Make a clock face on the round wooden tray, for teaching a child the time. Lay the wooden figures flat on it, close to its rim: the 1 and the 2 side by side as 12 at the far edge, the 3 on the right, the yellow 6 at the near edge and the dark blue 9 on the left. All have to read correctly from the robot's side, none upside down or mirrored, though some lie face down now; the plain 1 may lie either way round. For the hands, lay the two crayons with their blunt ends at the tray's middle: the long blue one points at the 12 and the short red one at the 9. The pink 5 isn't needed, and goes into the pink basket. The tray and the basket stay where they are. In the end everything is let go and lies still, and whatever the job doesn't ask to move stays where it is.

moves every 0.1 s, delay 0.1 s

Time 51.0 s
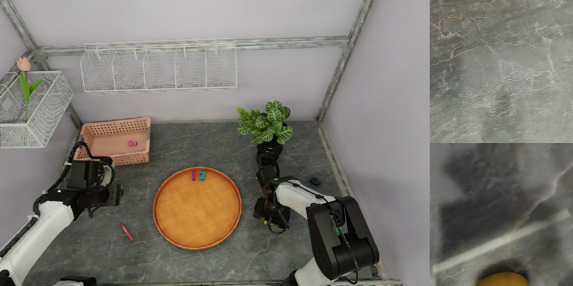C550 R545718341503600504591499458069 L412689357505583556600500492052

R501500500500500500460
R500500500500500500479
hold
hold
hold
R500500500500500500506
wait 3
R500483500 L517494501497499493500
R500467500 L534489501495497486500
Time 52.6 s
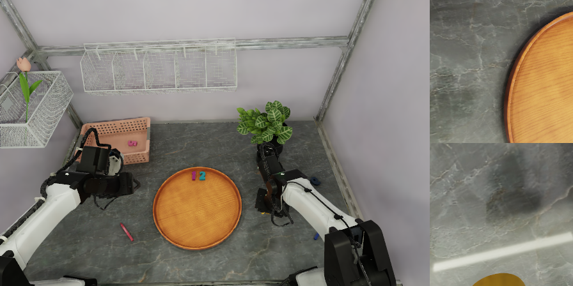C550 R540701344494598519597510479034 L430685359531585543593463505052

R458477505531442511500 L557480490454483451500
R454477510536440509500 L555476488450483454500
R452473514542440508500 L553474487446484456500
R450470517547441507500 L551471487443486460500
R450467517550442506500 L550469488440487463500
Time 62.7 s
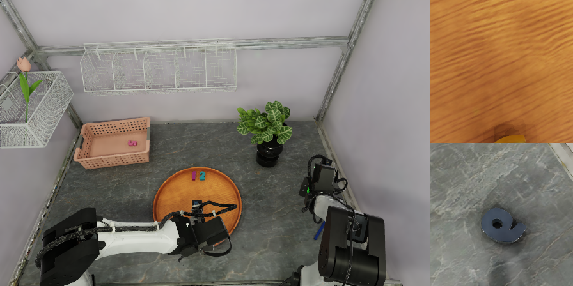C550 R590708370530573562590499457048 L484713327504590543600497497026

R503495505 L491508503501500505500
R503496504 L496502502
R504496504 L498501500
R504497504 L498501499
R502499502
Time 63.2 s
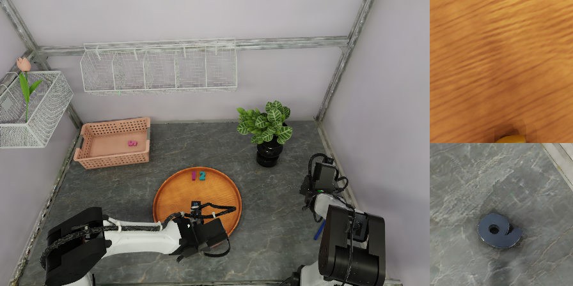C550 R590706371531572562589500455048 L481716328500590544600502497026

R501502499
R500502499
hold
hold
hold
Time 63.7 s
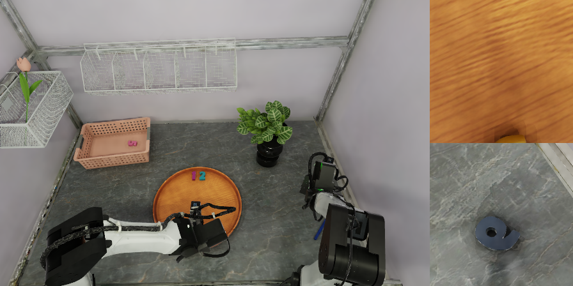C550 R591707371532573561589499455048 L481716328499590544600502497026

hold
hold
R500499500501499500528 L500500500500500500514
R500499500501499500528 L500500500500500500510
R500500500501499500515 L500500500500500500505
hold
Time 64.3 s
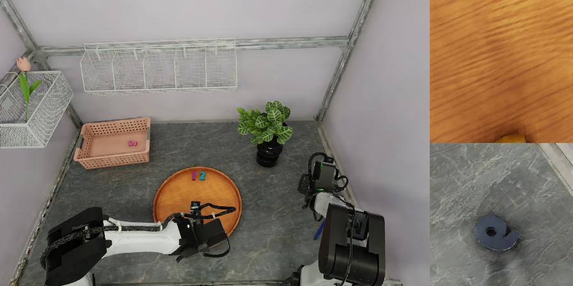C550 R591707371532573561589499455076 L481716328499590544600502497037

hold
hold
hold
R502506507 L500486500
R506512514 L500473500
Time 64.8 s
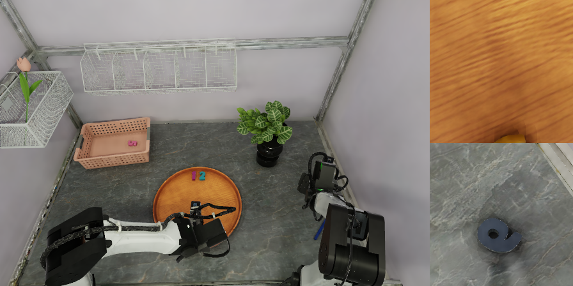C550 R591706372532572562589500455076 L481716328499590544600502497036

R509517520 L501457505500503493500
R512516524 L504442510501506484500
R513508527 L504443519506513471500
R513505527504500499500 L501456523510519464500
R511505523503500499500 L499469522518525464500
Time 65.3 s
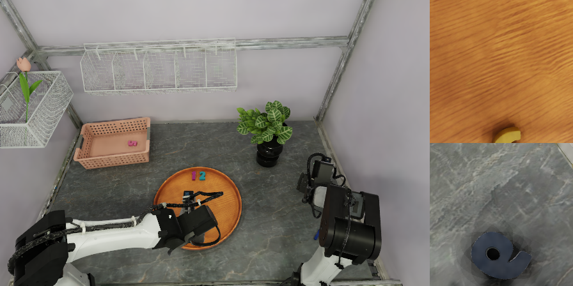C550 R593715377531574560589499455076 L477703332513588546599489492036

R510506520 L508467524526528464500
R508506517 L515456524535530465500
R508505515 L516445525543529466500
R506502511 L511437525546526470500
R505499508 L506432525547522474500
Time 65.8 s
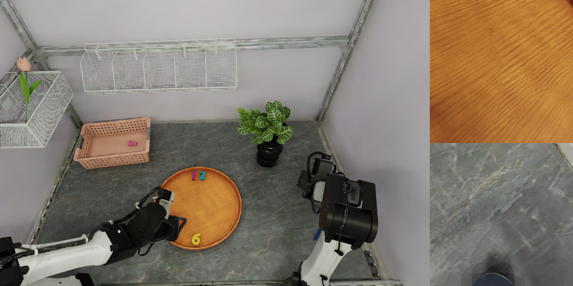C550 R595718383531573561589500455076 L467702338550565557587466464036

R503499504 L511435519537517480500
R503499504 L516442511528513484500
R503499504 L518452504519511488500
R503499504 L514463501514508491500
R503499503 L511472499510506492500
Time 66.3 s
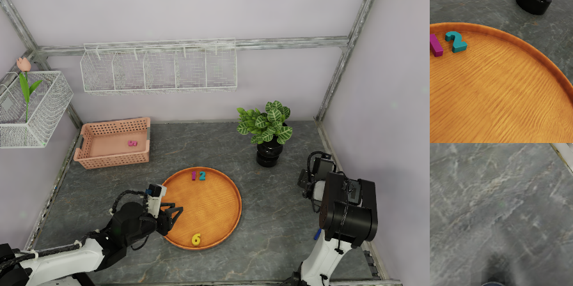C550 R596718384531573561589500455076 L467693344565540565576468444036

R502500502 L510474499509505493500
L507478500507504494500
L504485500504502496500
L503492500502501498500
L502497500
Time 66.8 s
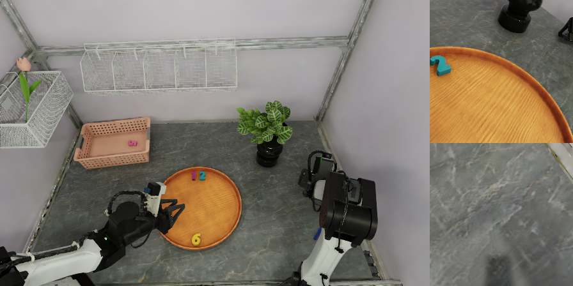C550 R597718384531573561589499455076 L469686344570531565572468438036

hold
hold
hold
R500500500500500500460
R500500500500500500460
R500500499500500500477
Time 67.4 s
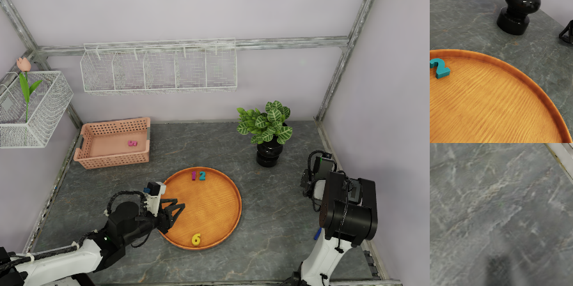C550 R597718384531573561589499455048 L469686344570530565572468438036

hold
hold
hold
R500500500500500500506
hold
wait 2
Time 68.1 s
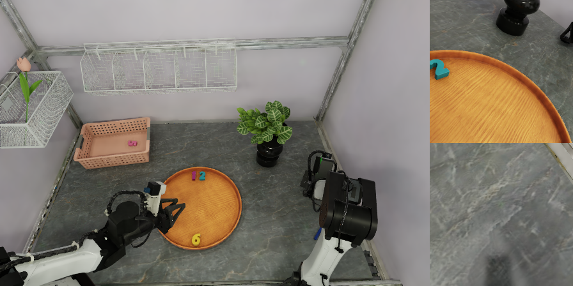C550 R597718384531573561589499455039 L470685344570530565571468438036

hold
hold
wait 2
R500484500
R500467500
R486451491502499503500
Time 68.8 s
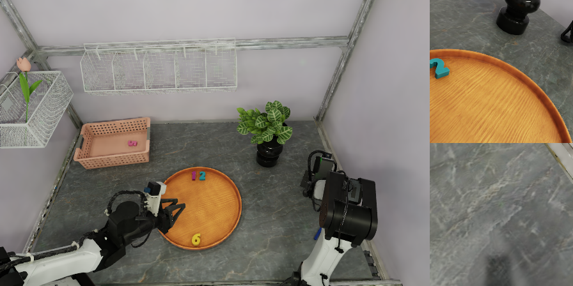C550 R597718384531573561589499455039 L470686344570531565571468438036

R472440482504498506500
R451450468505495518500
R433470457504492529500
R420493451499488542500
R413502452496485550500
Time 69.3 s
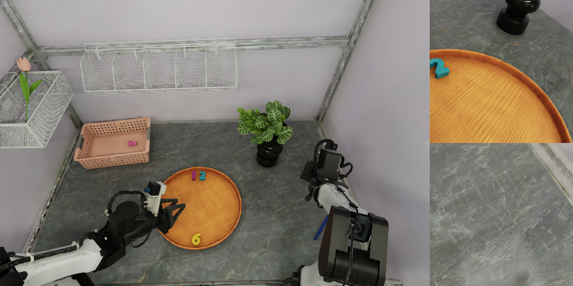C550 R585694379519567572591517461039 L470686344570531565571468438036

R407501459492484555500
R403499462489483557500
R400498464483482558500
R400497463478481557500
R401496464472480554500
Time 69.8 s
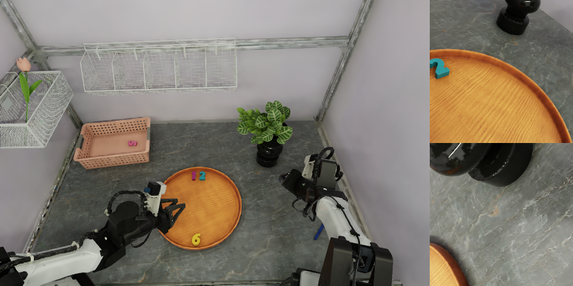C550 R554691368463565566571566475039 L470686344570531565571468438036

R403496465467479552500
R405494469462478547500
R408488474460478544500
R410485480458477538500
R413485483456476534500
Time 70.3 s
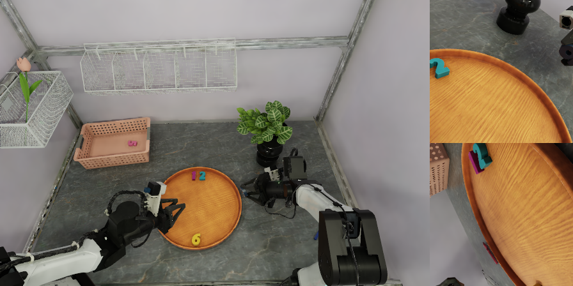C550 R518693358416549524536583457039 L470686344570531565571468438036

R419487488462479526500
R425488490468482520500
R436489492477488514500
R444491497484492510500
R465491500490496506500
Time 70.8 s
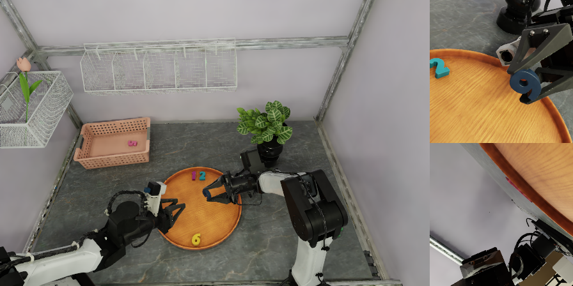C550 R487693355405528486530569434039 L470686344570531565571468438036

R482491501494499504500
R494491501496500503500
R498494499497499502500
R499496497497499501500
R499497496497498501500
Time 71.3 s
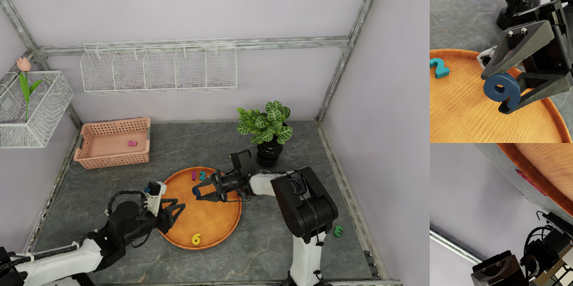C550 R480691356404524484528567431039 L470686344570531565571468438036

R499498496497499501500
R500498497
R500499498
hold
hold
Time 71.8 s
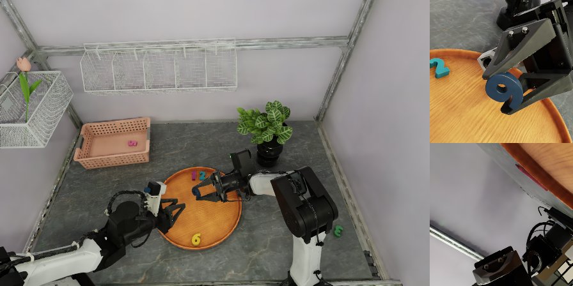C550 R480691355404523483528565429039 L470686344570531565571468438036

hold
L506501507500500500527
L513502513500500499527
L519502518500500499515
L521498519
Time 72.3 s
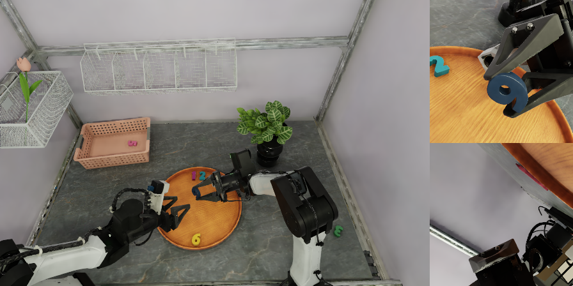C550 R480691355404523483528565429039 L472688346569533564572468438062

L520495518502500497500
L518494517502500497500
L514496514502500497500
L512498512502500498500
L510499510
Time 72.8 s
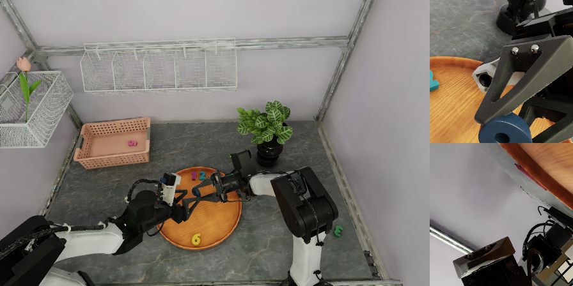C550 R480691355404523483528565429039 L479689353570533563572467438062

L510499509
L507498506
L504497503
L501497501
L500497501
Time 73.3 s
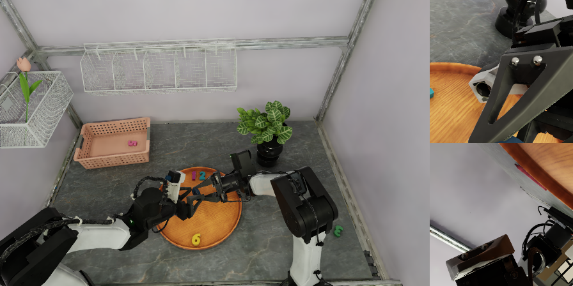C550 R480691355404523483528565429039 L482690356570533563571467438062

L500497501
L500498501
hold
hold
hold
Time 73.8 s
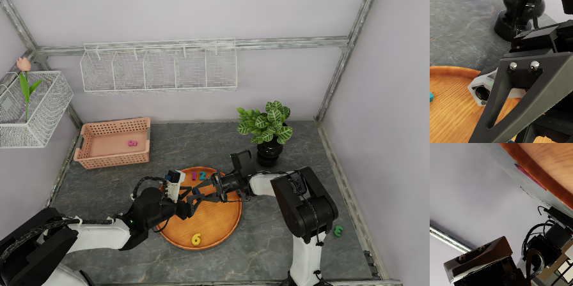C550 R480691355404523483528565429039 L482689356570531564571467438062

hold
hold
hold
L499501500500500500467
L499501500500500500467
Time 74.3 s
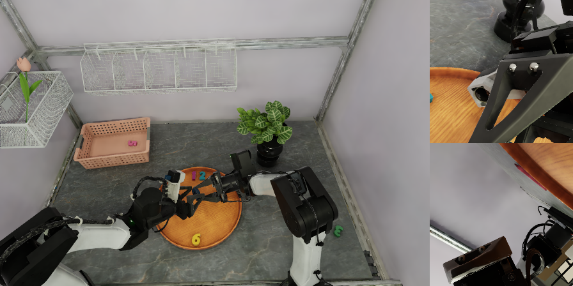C550 R480691355404523483528565429039 L482689356570531564571467438055

L500501499500500500482
L501501498500501500494
L500501498500501500494
L501500498500501500494
L500501498500501501504
L500501498
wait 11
R500500500500500500515 L500501499500501500507
R500500500500500500515 L500501499
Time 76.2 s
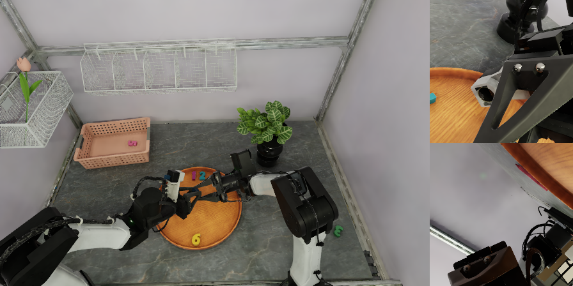C550 R481691355404523483528565429041 L482689356570531565572467439035

R500500500500499500510 L500500500500500500507
L499498503
L499497503500497498500
R499498502 L499497503500497498500
R507496503 L493495499500497498500
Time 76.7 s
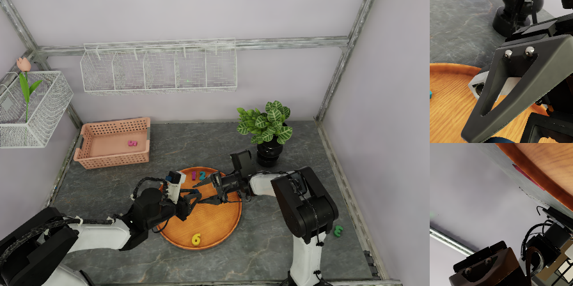C550 R481691355404523483529564429053 L482690355571532563571468437034

R515494505 L489492493
R528489498501501500500 L478498494499498505500
R539485490500501500500 L471506499497498513500
R544480468495510493500 L469522508492500527500
R546482448489519487500 L469536514488502539500
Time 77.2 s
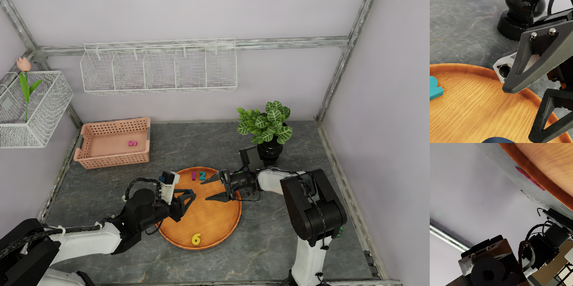C550 R490688356404525487527566429053 L476687354568535565573472438034

R551492441481532476500 L470541514483507547500
R554498453476543469500 L466543510480511551500
R567511469470550465500 L457551502474515554500
R581526475464553463500 L449554493468518556500
R593540477459552464500 L444549484463523553500
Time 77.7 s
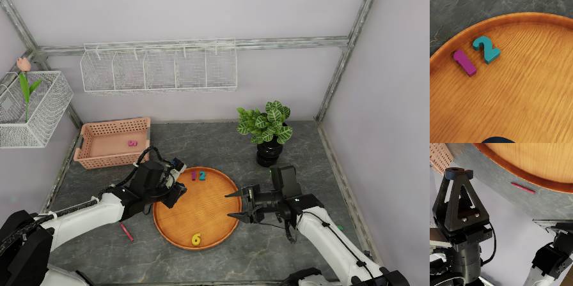C550 R507676337412544516513556418053 L468693363548569554576497436033

R597542473459548465500 L442542476458526550500
R597536472462543467500 L449541471463522538500
R595530469464539469500 L457540469469518528500
R594528471464536470500 L469537469478512518500
R594527473463534470500 L481529480486507510500
